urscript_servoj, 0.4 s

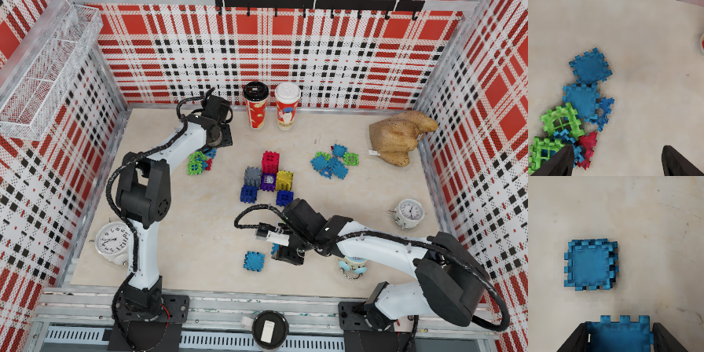R joints 51 78 39 -21 -15 -26, 158 -33 64, 9 54 -83, 99 -15 1, 49. L joints -18 121 99 -38 -16 -28, 512 180 105, 54 10 -83, 23 -97 4, 65. Camera -169 -8 942, 54 2 -84, 4 -100 0
servoj([0.8958, 1.3609, 0.6739, -0.3623, -0.2648, -0.4527]) # right
rq_move(120) # right
servoj([-0.3178, 2.1069, 1.7293, -0.6622, -0.2709, -0.4909]) # left
rq_move(76) # left

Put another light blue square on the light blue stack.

servoj([1.0460, 1.3654, 0.6153, -0.2488, -0.2232, -0.3640]) # right
rq_move(153) # right
servoj([-0.2435, 2.5427, 2.3358, -0.9660, -0.4451, -0.8045]) # left
rq_move(75) # left
